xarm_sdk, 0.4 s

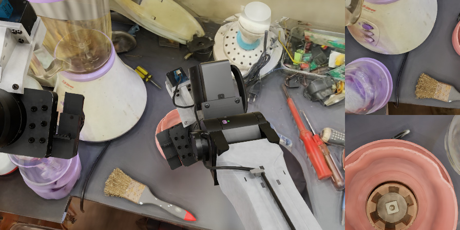R 373 -4 100, 39 21 -90, 56 -83 5, 93. L 281 185 304, 48 1 -88, -1 -100 -2, 95. Camera 123 -1 666, 45 6 -89, 14 -99 0
right.set_servo_cartesian([373.2, -4.1, 99.6, 176.9, -26.3, 35.6])
right.set_gripper_position(838)
left.set_servo_cartesian([281.4, 185.1, 304.2, -179.0, -28.6, -0.9])
left.set_gripper_position(850)

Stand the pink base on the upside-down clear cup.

right.set_servo_cartesian([387.4, 11.2, 79.9, 179.9, -25.0, 33.9])
right.set_gripper_position(850)
